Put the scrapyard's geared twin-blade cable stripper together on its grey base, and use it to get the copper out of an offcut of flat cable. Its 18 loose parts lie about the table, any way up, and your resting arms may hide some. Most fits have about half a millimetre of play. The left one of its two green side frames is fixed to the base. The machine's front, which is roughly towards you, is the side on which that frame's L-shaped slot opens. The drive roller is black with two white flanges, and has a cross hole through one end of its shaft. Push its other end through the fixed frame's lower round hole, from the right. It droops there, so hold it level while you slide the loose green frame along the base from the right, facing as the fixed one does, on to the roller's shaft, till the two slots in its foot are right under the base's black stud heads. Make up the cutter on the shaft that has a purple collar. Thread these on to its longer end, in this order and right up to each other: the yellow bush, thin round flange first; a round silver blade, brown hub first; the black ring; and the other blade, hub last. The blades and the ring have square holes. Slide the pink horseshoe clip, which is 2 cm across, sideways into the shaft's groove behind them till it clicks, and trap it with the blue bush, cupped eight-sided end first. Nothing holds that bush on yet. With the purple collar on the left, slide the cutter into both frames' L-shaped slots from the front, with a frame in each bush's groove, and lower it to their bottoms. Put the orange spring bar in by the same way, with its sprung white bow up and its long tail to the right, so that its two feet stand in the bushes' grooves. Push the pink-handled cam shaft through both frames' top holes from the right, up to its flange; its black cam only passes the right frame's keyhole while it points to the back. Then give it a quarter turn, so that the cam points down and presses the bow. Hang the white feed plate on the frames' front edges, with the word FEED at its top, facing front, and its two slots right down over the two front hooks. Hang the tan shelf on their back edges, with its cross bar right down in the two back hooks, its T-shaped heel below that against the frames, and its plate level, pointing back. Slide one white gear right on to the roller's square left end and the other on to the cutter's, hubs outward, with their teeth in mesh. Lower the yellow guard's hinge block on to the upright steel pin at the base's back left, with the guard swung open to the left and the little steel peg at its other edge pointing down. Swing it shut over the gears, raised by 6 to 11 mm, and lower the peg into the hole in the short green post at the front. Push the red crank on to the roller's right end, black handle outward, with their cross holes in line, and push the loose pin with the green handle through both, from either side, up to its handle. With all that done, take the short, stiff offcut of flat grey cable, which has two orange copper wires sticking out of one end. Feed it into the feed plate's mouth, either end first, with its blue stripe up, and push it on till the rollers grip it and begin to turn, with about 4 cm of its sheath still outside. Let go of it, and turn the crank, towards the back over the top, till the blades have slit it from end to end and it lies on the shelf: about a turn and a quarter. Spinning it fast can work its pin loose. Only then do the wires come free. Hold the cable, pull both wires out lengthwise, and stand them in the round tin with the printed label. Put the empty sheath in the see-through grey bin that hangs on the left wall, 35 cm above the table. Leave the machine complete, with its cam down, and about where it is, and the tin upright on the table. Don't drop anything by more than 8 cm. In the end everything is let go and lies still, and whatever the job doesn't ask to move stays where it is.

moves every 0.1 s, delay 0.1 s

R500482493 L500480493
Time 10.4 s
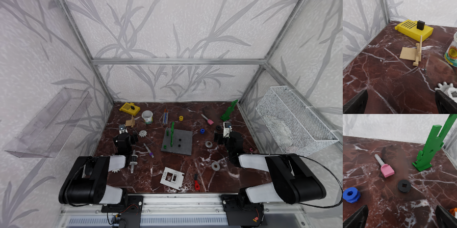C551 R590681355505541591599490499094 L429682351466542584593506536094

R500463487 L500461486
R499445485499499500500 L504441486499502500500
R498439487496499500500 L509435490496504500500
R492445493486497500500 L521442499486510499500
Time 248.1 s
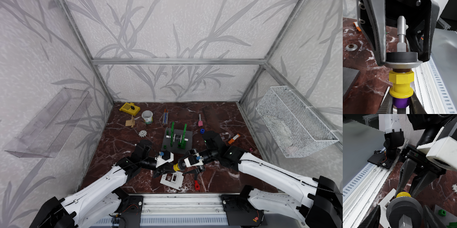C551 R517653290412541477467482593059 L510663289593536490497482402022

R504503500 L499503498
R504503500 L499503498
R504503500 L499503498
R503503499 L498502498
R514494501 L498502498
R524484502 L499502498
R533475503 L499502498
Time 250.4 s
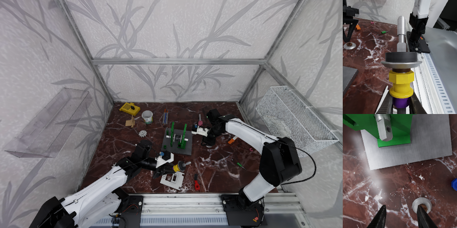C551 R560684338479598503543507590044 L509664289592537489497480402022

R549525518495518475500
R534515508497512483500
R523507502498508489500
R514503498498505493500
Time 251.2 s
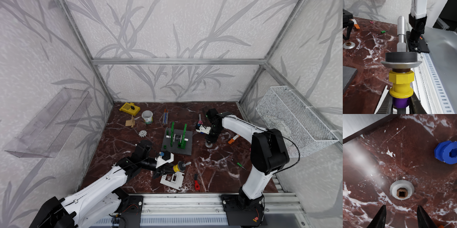C551 R568689342496600503553500585044 L509664288592537489497479402022

R507502497498503498500
R507502497498502498500
R507502497498502498500
R507502497498502498500
R507502497498502498500
R507502497498502498500
R506502497498502498500
R504502497498502499500
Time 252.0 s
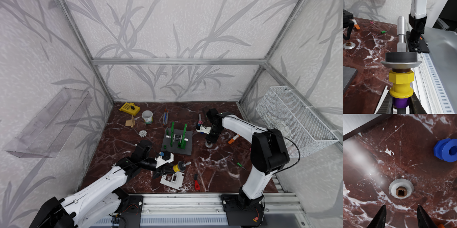C551 R569689342497600502554500584044 L509663288592537489497480402022

R502502497
R502502498
R501502498
R501502499
R501502498
R501502498
R501502498
R501502499
R501502498
R501502499
R500502499
R500502498
R500510499498502499491
R501517499498503499491
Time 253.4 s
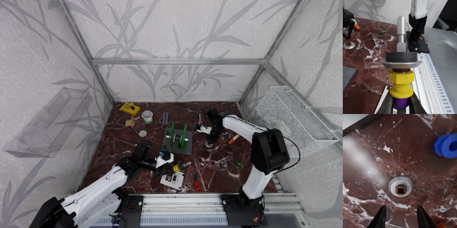C551 R570689342498600502555500583039 L509664288592537489497480402022

R501521499498504499495
R500517500499503499500
R500515500
R500514501500502499500
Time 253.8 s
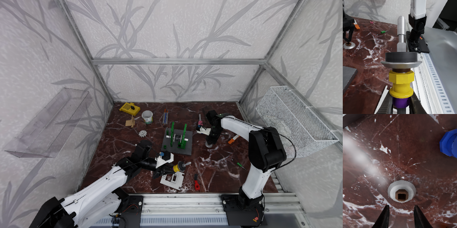C551 R570694342499600500558501581035 L509664288592537489497480402022

R500515499
R500514498500502499500
R500514498
R499513499
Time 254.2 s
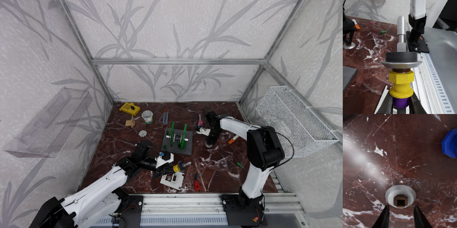C551 R570696342499600500559501581035 L509664288592537489497480402022

R499514499
R499511499
R499509498
R499506498
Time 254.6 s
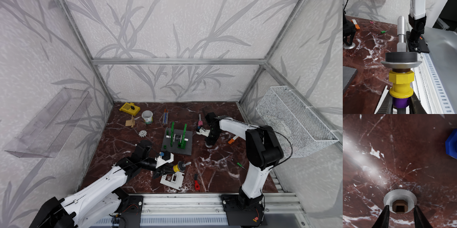C551 R570698342499600500560500580035 L509664288592537489497480402022

R499505498
R499505497
R499505497
R499505497
R499505497
R500505497
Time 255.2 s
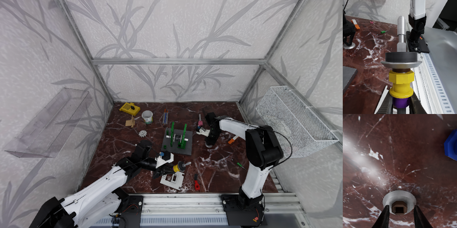C551 R570699343499600500560500580035 L509664288592537489497480402022

R500504498
R500502499
hold
R500500500500500500476
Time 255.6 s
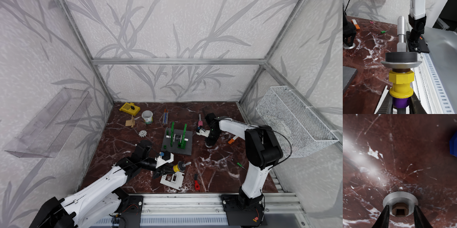C551 R571700342500600500560500580029 L509664288592537489497480402022

R500500499500500500476
R500500499500500500487
R499500499500500500490
R499500499500500500490
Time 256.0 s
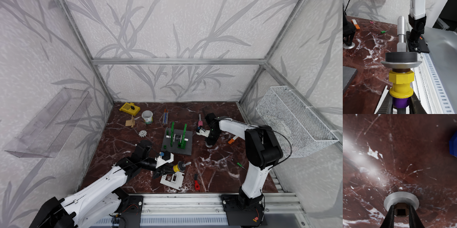C551 R571700342500600500560500580021 L509664288592537489497480402022

R500500499500500500490
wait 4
R500491499
R500481499
R500474499
R500466500
R499469503
R499474503
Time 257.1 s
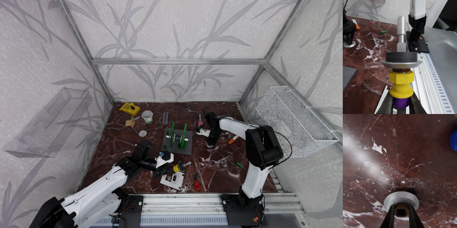C551 R571695341500600498560502580021 L509664288592537489497480402022

R499481502
R499485502
R499485504
R498485505503500501490
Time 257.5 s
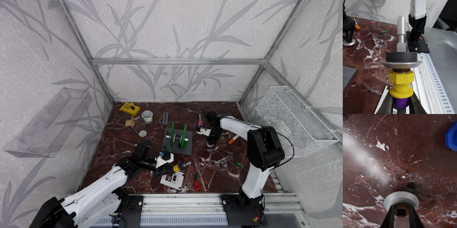C551 R571695341501600497560502580021 L509664288592537489497480402022

R498485505503500501490
R498485505503500501490
R498486505503500501490
R498486506503500501490
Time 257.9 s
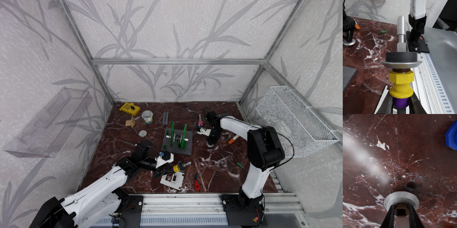C551 R571695341501600497560502580021 L509664288592537489497480402022

R498486506503500501490
R498486506503500501490
R498487505503500501490
R498487505503500501490
R498487505503500501490
R498487505503500501490
R498487505503500501490
R498487505503499501490
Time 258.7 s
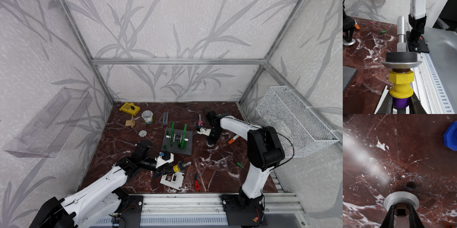C551 R571694341501600497560502580021 L509664288592537489497480402022

R499488504503499501490
R499491503
R499493501
R499494501
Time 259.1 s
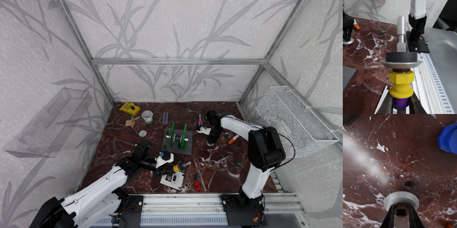C551 R571693342500600498560501580021 L509664288592537489497480402022

R499494501
R500494501
R499494502
R499495502
R499495501
R499496502
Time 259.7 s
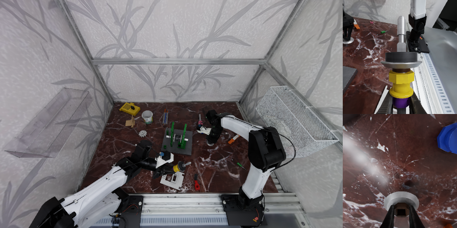C551 R571692342500600498560501580021 L509664288592537489497480402022

R499496502
R499495502
R499496502
R499496502
R499496502
R499496502
R499496502
R499496502
R500496501
R500498500
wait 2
